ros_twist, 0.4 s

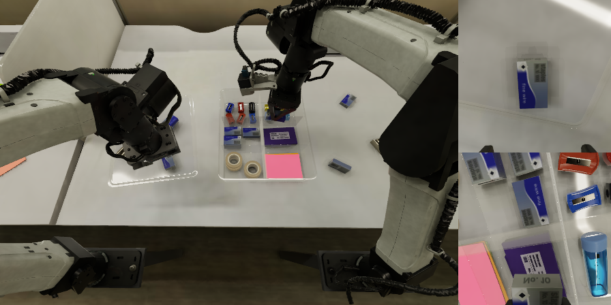R 372 -115 105, -13 13 -98, 97 -21 -15, 28. L 249 173 93, 9 0 -100, 40 -92 4, 58. Camera 51 1 548, 42 1 -91, 1 -100 -1

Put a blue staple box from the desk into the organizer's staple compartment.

right_twist: {linear: {x: -0.042, y: 0.127, z: -0.034}, angular: {x: -0.01, y: 0.06, z: 0.37}}
right_gripper: {position: 0.014}
left_twist: {linear: {x: -0.001, y: 0.001, z: -0.001}, angular: {x: 0.02, y: 0.02, z: 0.00}}
left_gripper: {position: 0.058}
